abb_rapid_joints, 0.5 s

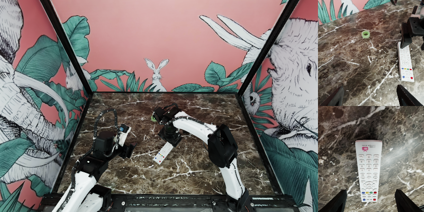R joints 45 124 105 -71 1 83, 292 -10 83, -1 -1 -100, -62 -79 2, 71. L joints -16 40 32 -27 10 8, 246 198 181, 70 -40 -59, -50 -87 0, 76. Camera -121 44 903, 63 1 -77, 1 -100 0
T_ROB_R: MoveAbsJ [45.1,123.7,104.7,-71.4,0.6,83.2], vmax, fine, tool0;
T_ROB_R: g_MoveTo 71.2;
T_ROB_L: MoveAbsJ [-15.8,40.4,32.0,-27.2,10.3,8.2], vmax, fine, tool0;
T_ROB_L: g_MoveTo 75.7;

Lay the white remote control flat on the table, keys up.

Stop;
